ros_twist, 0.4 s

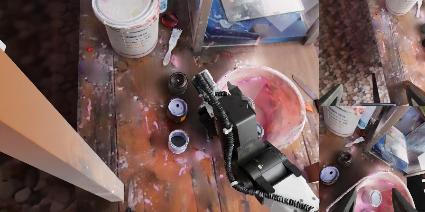R 386 -87 241, 85 16 -50, 44 -74 51, 52. L 278 349 316, 45 -3 -89, -1 -100 2, 94. Camera 89 6 863, 36 6 -93, 16 -99 0

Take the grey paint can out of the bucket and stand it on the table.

right_twist: {linear: {x: 0.067, y: -0.107, z: -0.013}, angular: {x: 0.38, y: 0.51, z: -0.32}}
right_gripper: {position: 0.076}
left_twist: {linear: {x: 0.000, y: 0.000, z: 0.000}, angular: {x: 0.00, y: 0.00, z: 0.00}}
left_gripper: {position: 0.094}
